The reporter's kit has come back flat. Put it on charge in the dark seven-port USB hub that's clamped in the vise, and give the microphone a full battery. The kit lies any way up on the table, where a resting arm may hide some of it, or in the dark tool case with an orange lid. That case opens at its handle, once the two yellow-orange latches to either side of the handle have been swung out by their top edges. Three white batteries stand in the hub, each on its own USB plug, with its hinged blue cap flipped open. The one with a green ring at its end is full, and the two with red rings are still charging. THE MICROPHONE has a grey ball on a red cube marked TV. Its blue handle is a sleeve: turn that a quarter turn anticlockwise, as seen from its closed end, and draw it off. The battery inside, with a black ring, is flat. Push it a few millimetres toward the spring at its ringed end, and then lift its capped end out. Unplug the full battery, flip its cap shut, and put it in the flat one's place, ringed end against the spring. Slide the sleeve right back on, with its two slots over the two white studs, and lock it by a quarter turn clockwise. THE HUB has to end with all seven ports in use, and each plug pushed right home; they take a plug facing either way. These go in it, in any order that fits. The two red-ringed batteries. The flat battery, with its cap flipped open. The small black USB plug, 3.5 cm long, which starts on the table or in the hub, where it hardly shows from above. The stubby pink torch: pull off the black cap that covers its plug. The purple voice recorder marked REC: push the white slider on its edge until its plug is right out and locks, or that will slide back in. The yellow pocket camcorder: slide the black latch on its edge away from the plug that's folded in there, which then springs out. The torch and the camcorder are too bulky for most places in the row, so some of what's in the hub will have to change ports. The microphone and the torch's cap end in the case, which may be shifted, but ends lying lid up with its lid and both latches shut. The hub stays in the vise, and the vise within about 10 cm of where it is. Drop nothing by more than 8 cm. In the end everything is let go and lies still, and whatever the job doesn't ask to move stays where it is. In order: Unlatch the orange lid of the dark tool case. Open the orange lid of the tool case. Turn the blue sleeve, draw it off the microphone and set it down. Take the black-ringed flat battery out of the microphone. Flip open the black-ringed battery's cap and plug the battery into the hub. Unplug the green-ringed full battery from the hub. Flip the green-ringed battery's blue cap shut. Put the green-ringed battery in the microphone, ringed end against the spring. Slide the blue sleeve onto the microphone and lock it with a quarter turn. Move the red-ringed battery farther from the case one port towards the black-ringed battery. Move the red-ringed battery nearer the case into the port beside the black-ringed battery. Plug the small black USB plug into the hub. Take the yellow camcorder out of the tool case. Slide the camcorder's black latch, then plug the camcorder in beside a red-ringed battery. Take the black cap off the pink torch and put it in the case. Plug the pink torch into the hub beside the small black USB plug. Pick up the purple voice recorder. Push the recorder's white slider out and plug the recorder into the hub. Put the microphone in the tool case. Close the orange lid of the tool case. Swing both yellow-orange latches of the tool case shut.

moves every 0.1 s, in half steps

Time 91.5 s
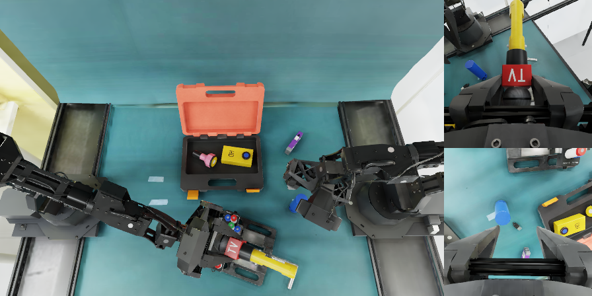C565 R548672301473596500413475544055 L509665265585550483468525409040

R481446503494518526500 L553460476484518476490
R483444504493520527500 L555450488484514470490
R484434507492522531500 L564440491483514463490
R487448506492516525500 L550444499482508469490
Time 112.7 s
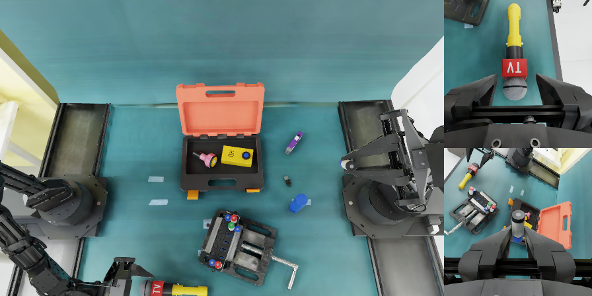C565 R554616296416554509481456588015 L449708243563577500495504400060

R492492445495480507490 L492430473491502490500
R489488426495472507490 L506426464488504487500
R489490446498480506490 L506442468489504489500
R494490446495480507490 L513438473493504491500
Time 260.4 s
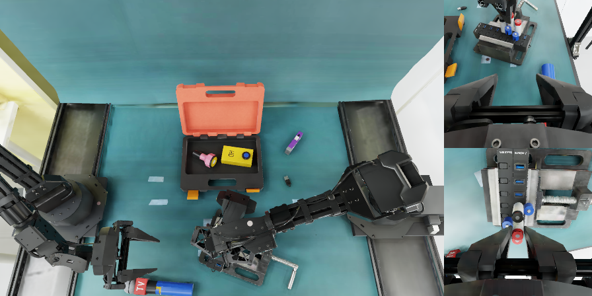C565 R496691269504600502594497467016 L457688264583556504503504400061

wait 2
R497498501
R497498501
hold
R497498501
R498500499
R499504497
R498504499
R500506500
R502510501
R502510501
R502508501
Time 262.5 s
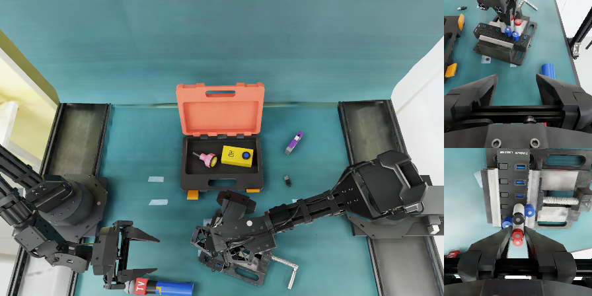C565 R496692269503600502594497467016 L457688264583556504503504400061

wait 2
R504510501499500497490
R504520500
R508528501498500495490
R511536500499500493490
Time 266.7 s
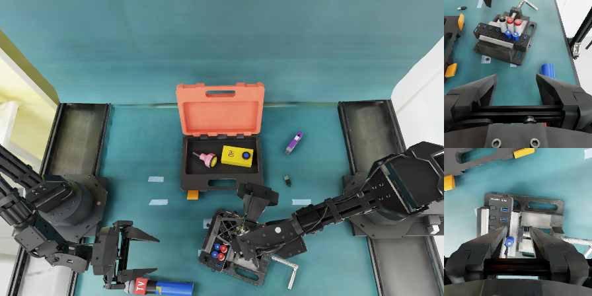C565 R510688281504595531596505474033 L457688264583556504503504400061

R543498528526486506500
R550502537529482508500
R540498525521484506500
R540502525522482505500
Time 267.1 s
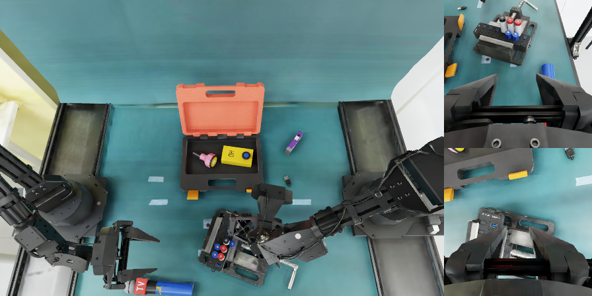C565 R518690287499590544598510484033 L457688264583556504503504400061

R548508537526478506500
R538506528519482506500
R540508529520478504500
R547516538523476503500
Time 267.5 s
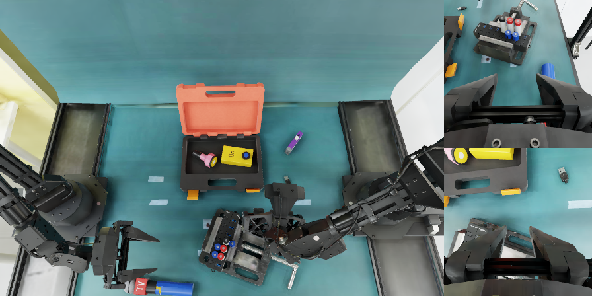C565 R526692293492583555599512496033 L457688264583556504503504400061

R540512529518478503500
R541516532517478500500
R548522537520474499500
R544524535518476499500
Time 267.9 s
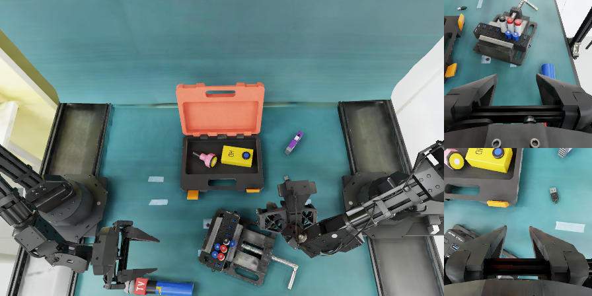C565 R534696299485577562599511510033 L457688264583556504503504400061

R545524533515476495500
R550530537514476493500
R550530537514478493500
R534520527510484496500
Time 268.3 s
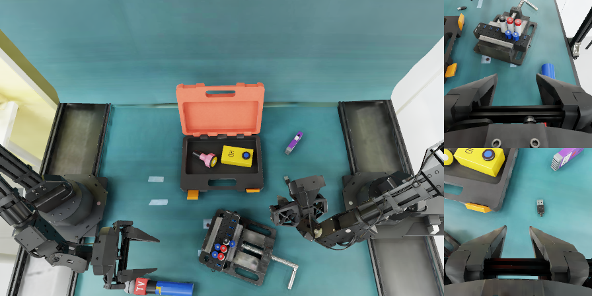C565 R542701306480573565597506523033 L457688264583556504503504400061

R529518520508488497500
R529518520506490496500
R527518519505490493500
R524514516505492493500
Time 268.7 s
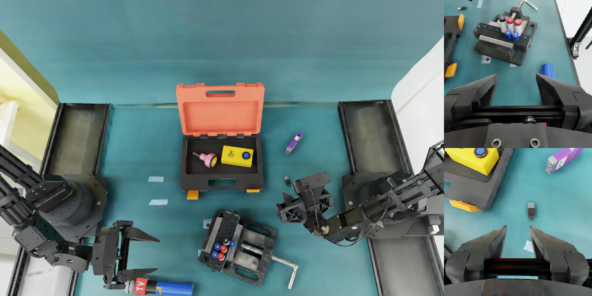C565 R547704309478572566596502529033 L457688264583556504503504400061

R520512515504494495500
R517510516504496495500
R516510515
R516508515503498497500
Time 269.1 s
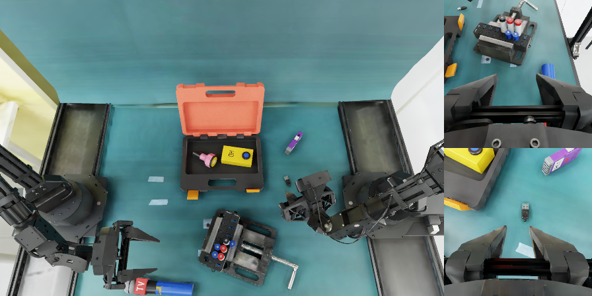C565 R549706310478572566595500532033 L457688264583556504503504400061

R516508513503498497500
R516508513503498497500
R511506511
R508504507
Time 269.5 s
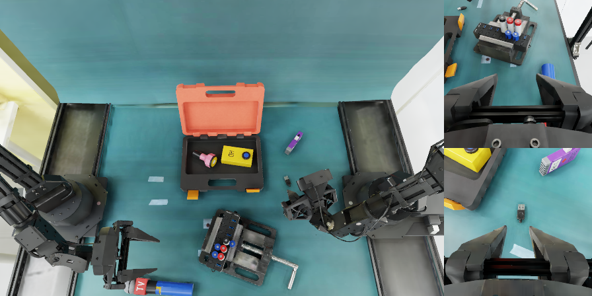C565 R551707312477571566594499533033 L457688264583556504503504400061

R507502505
R505502504
R505502504
R505502504
R505502504
R503502503
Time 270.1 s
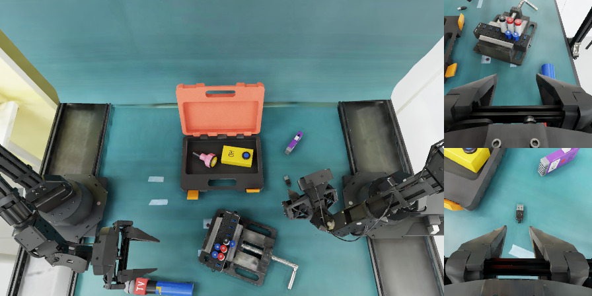C565 R551707312477571567594499533033 L457688264583556504503504400061

hold
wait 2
R498510510503502499500
R494520519503504499500
R492524525501506498500
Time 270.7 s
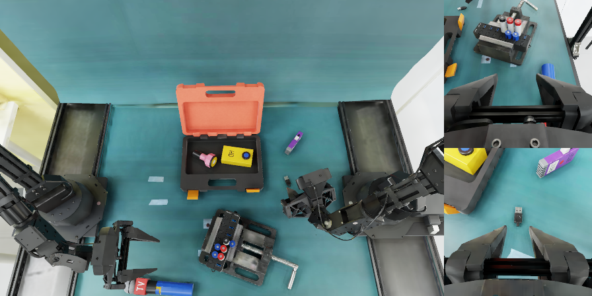C565 R551709314479570568595498531033 L457688264583556504503504400061

R491522522
R490516515500504500500
R489512511
R488510508
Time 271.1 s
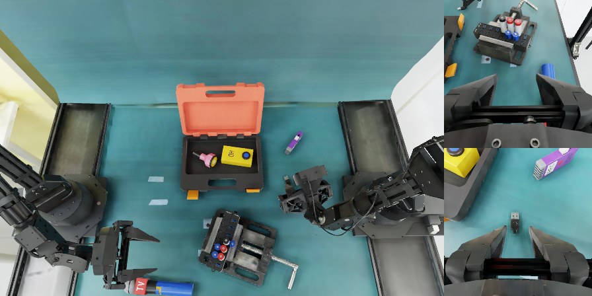C565 R551712318482570569596496529033 L457688264583556504503504400061

R487508510
R487508510
R487508510
R487506506
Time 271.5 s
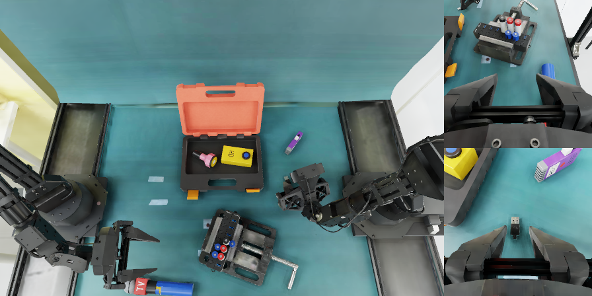C565 R550714320482570569596496529033 L457688264583556504503504400061

R490502503
R492500499
R493500497
R493500497
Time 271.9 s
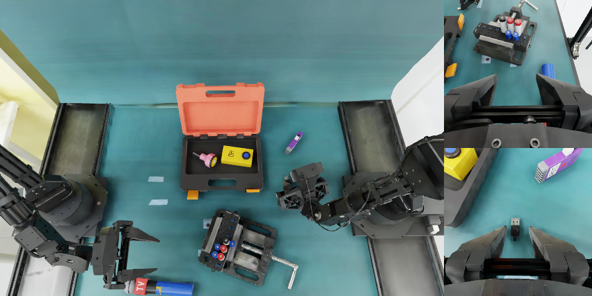C565 R549714321481570569596496529033 L457688264583556504503504400061

R493498497
R494498498
hold
hold
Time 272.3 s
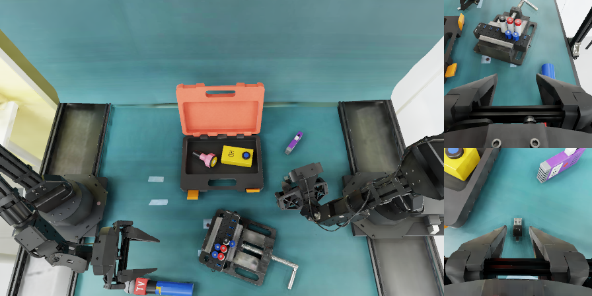C565 R549714320481570569596497529033 L457688264583556504503504400061

R500504500
R499508502
R502510501
R502512501
R500500500
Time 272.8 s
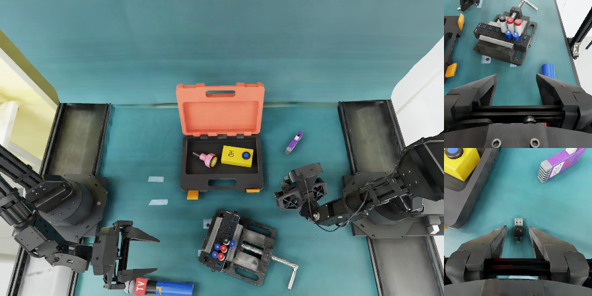C565 R548715321481570569596498529033 L457688264583556504503504400061

R500500500500500500500
R501500498
R503498499
R503496499
R503496499
R501496498500500500466
R500496500500500500466
